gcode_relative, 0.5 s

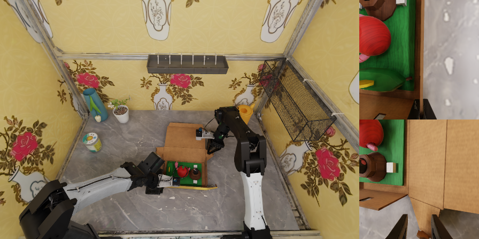R 404 -191 63, -29 39 -87, 94 -6 -33, 27. L 224 43 62, 15 -40 -90, -98 8 -20, 2. Camera -68 -16 845, 66 -2 -75, -2 -100 1

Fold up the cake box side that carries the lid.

T1 G91 G1 X0.0 Y0.0 Z0.0 A0.0 B0.0 C0.0 S27.6
T2 G91 G1 X-0.2 Y0.5 Z0.1 A0.0 B0.0 C0.0 S0.0
